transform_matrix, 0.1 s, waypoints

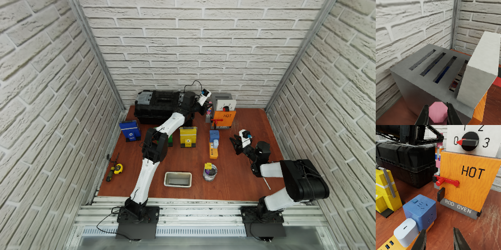R 372 -205 146, 84 53 -15, 54 -84 1, 29. L 575 -73 222, 51 -82 -25, -85 -53 1, 18. Camera -117 68 885, 62 0 -78, 0 -100 1
right matrix: 0.120 0.536 0.835 0.372 0.093 -0.844 0.528 -0.205 0.988 0.014 -0.152 0.146; gripper: 0.029
left matrix: 0.139 -0.847 0.513 0.575 -0.208 -0.531 -0.821 -0.073 0.968 0.008 -0.250 0.222; gripper: 0.018

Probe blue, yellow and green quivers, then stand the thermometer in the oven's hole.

right matrix: 0.117 0.538 0.835 0.373 0.095 -0.843 0.530 -0.205 0.988 0.017 -0.150 0.145
left matrix: 0.135 -0.845 0.517 0.576 -0.206 -0.534 -0.820 -0.073 0.969 0.004 -0.246 0.221; gripper: 0.005
